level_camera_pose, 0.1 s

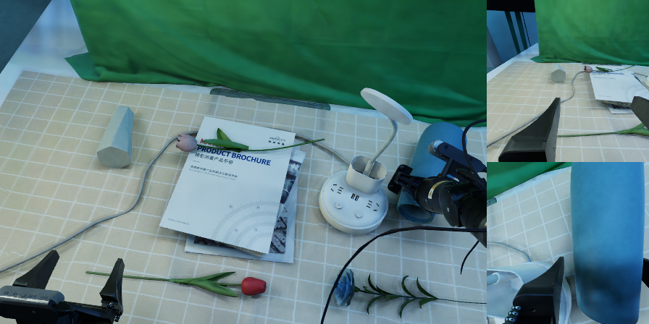R 355 724 401, 12 84 53, 87 17 -47, 99. L -240 610 216, 15 21 97, 99 -4 -14, 100. Camera 771, 0 84 55, 100 0 0
R589681350512584553587517453099 L440653304515521597599496486100

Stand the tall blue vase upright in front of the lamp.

R590681352512583554586518452096
